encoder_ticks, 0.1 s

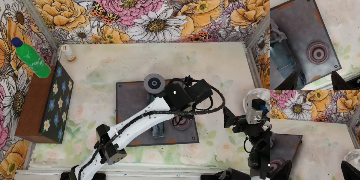R joints -20 33 31 -20 -28 -10, 265 -319 224, 93 15 -34, 16 -99 -1, 93. L joints -60 131 144 -85 -10 -39, 270 -108 196, 29 -18 -94, -34 -94 7, 60. Camera -2 34 910, 44 5 -89, 2 -100 -5
1818,2428,2397,1824,1727,1933,93,1365,3541,3689,1079,1938,1599,60

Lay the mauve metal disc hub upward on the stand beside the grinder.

1818,2428,2397,1824,1727,1933,93,1367,3535,3666,1085,1948,1608,60
